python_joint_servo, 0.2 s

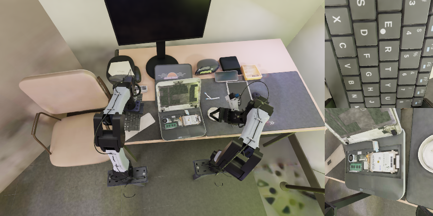R joints -42 73 58 -80 -45 -36, 212 -260 178, 43 56 -70, 3 -79 -61, 92. L joints -9 106 82 -68 0 1, 326 178 87, -4 2 -100, -17 -99 -1, 90. Camera -113 38 968, 46 -3 -89, -11 -99 -2
right.servo_j([-0.732, 1.267, 1.014, -1.395, -0.789, -0.630])
right.gripper.move(0.092)
left.servo_j([-0.160, 1.852, 1.426, -1.190, -0.008, 0.009])
left.gripper.move(0.090)

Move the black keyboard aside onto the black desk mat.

left.servo_j([-0.146, 1.933, 1.553, -1.205, 0.008, -0.474])
left.gripper.move(0.079)
